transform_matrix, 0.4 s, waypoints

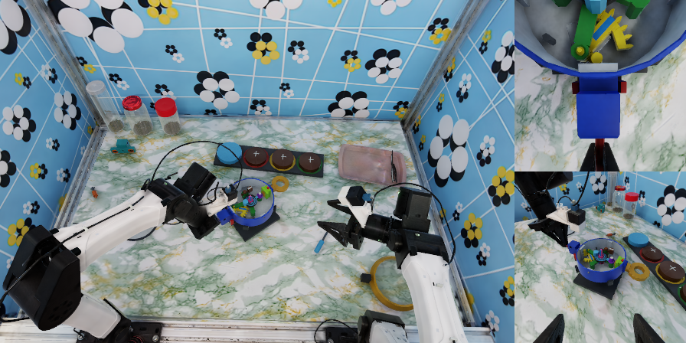R 247 -196 214, 44 83 -34, 88 -47 0, 58. L 271 98 93, 19 -27 -94, -81 -59 0, 7. Camera -93 -31 884, 56 1 -83, 2 -100 1
right matrix: 0.159 0.883 0.441 0.247 0.297 -0.469 0.832 -0.196 0.942 -0.002 -0.337 0.214; gripper: 0.058
left matrix: 0.553 -0.811 0.192 0.271 -0.766 -0.585 -0.265 0.098 0.327 0.000 -0.945 0.093; gripper: 0.007

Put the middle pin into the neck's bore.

right gripper: 0.057
left matrix: 0.554 -0.810 0.192 0.271 -0.765 -0.586 -0.265 0.098 0.328 0.000 -0.945 0.092; gripper: 0.022
